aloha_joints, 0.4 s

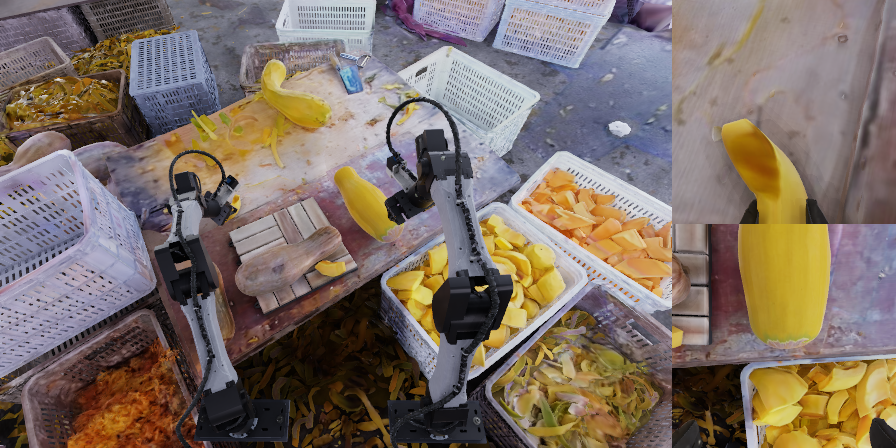R joints 3 114 121 -78 -9 -27, 438 -171 231, 32 17 -93, 52 -85 2, 91. L joints 20 153 132 -39 29 54, 605 354 17, 57 -31 -76, -62 -77 -15, 25. Camera -80 -22 927, 56 3 -83, 1 -100 -3
[0.346, 2.679, 2.306, -0.683, 0.511, 0.945, 0.27, 0.053, 1.983, 2.110, -1.364, -0.154, -0.475, 0.98]

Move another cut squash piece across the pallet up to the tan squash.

[0.346, 2.689, 2.313, -0.680, 0.513, 0.948, 0.26, 0.053, 1.983, 2.110, -1.364, -0.154, -0.475, 0.98]
